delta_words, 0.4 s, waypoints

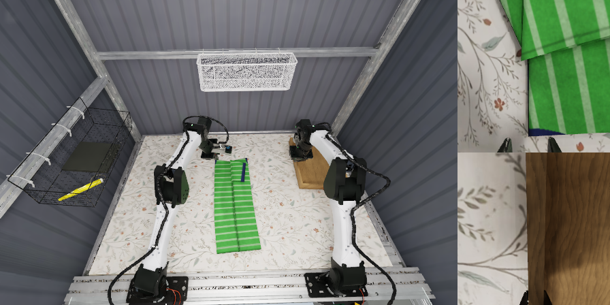R 338 764 583, 1 98 18, 100 0 -4, 8. L -64 735 588, 38 90 18, -18 27 -95, 28. Camera 794, -1 77 64, 100 1 0

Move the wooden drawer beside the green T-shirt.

R left 29 up 25 near 48 ccw 1 close 8 L away 1 tipaway 0 open 1
